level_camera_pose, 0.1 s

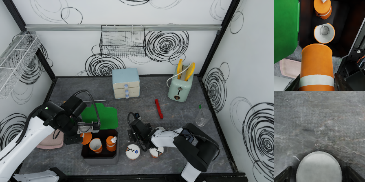R 14 880 418, -22 77 60, 94 0 35, 89. L -258 688 299, 4 99 12, 19 11 -98, 54. Camera 895, 1 77 63, 100 -1 0
R504720354478577560594500535089 L436672325504599512519511402054

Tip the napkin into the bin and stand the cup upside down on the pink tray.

R504717354478577560594500535090 L423672322495599515520516403030
